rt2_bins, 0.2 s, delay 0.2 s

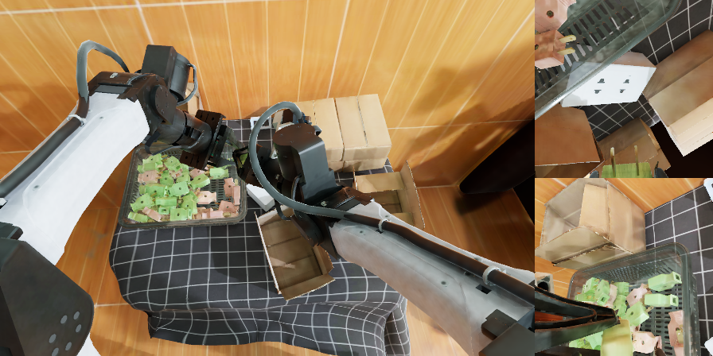R 426 65 172, 66 62 -43, 14 -66 -74, 37. L 438 92 169, 24 -50 -83, 84 -32 43, 28. Camera 112 -3 628, 51 5 -86, 2 -100 -4

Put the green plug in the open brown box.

0 127 129 128 128 128 128 167 128 128 128 128 128 128 255
